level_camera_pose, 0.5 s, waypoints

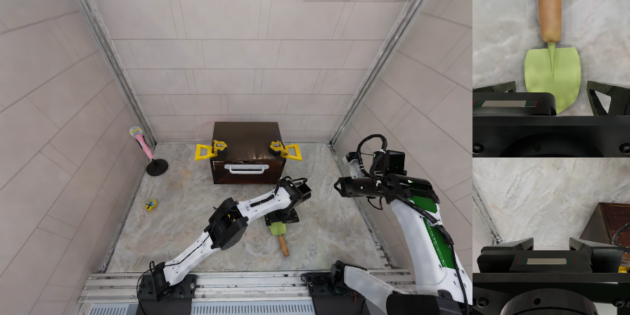R 400 564 337, -6 84 54, -100 -1 -9, 47. L 189 774 276, 2 100 -7, -99 1 -12, 91. Camera 811, 0 77 64, 100 0 0
R600641334494584554400499491047 L547694319502600493401501488091

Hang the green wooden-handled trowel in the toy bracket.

R600641334495584554400499491048 L547698318501600492401500488092
